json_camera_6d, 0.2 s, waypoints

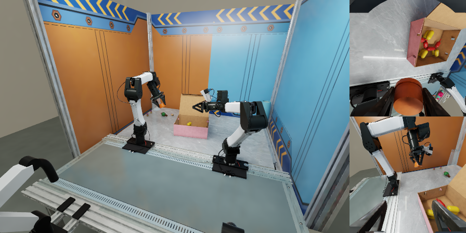R 141 -69 1071, -92 -2 39, 39 -21 90, 80. L -99 -89 1238, 45 85 26, 88 -39 -26, 49. Camera 634, 0 -92 -39
{"right": {"position": [0.141, -0.069, 1.071], "rotation": [-0.062, -0.978, -0.201, 0.385, -0.210, 0.899], "gripper": 0.080}, "left": {"position": [-0.099, -0.089, 1.238], "rotation": [0.120, -0.351, 0.929, 0.884, -0.389, -0.261], "gripper": 0.049}}

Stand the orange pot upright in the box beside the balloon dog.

{"right": {"position": [0.137, -0.121, 1.024], "rotation": [0.251, -0.914, -0.318, 0.370, -0.213, 0.904], "gripper": 0.080}, "left": {"position": [-0.048, -0.112, 1.176], "rotation": [0.153, -0.304, 0.940, 0.769, -0.561, -0.307], "gripper": 0.006}}
